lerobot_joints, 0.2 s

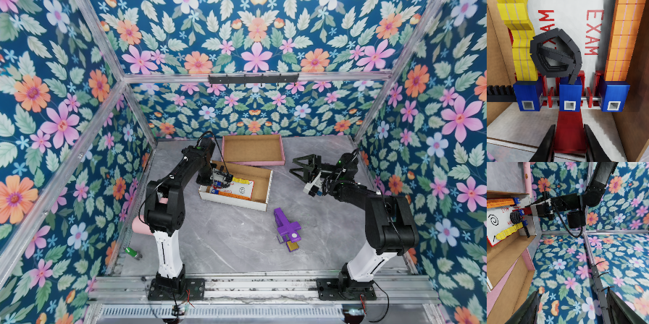R joints 0 100 52 55 -77 -85, 386 -138 236, 21 98 0, -1 0 100, 67. L joints -12 116 96 -60 1 90, 421 216 82, 15 -4 -99, -97 21 -15, 27. Camera -107 50 910, 61 1 -79, 0 -100 -2
{"right_j1.pos": -0.3, "right_j2.pos": 99.5, "right_j3.pos": 52.3, "right_j4.pos": 54.9, "right_j5.pos": -76.8, "right_j6.pos": -84.5, "right_grip.pos": 69, "left_j1.pos": -12.3, "left_j2.pos": 115.5, "left_j3.pos": 96.1, "left_j4.pos": -60.1, "left_j5.pos": 0.9, "left_j6.pos": 89.9, "left_grip.pos": 28}

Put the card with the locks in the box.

{"right_j1.pos": -0.3, "right_j2.pos": 99.5, "right_j3.pos": 52.3, "right_j4.pos": 54.9, "right_j5.pos": -76.8, "right_j6.pos": -84.5, "right_grip.pos": 70, "left_j1.pos": -12.4, "left_j2.pos": 122.0, "left_j3.pos": 103.3, "left_j4.pos": -66.3, "left_j5.pos": 0.6, "left_j6.pos": 89.9, "left_grip.pos": 0}
